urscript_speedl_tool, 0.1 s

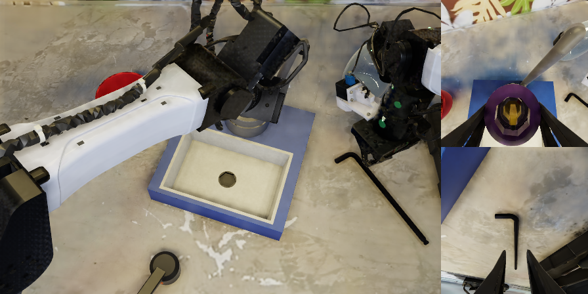R 264 636 329, 4 100 -7, 87 0 50, 31. L 49 567 412, 20 79 58, 95 0 -31, 74. Camera 696, 0 88 48, 100 0 0

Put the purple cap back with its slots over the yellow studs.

speedl(in_tool([0.000, 0.000, 0.000, 0.00, 0.00, 0.00]), a=5) # right
rq_move(169) # right
speedl(in_tool([-0.034, 0.001, 0.036, 0.00, 0.00, 0.00]), a=5) # left
rq_move(168) # left
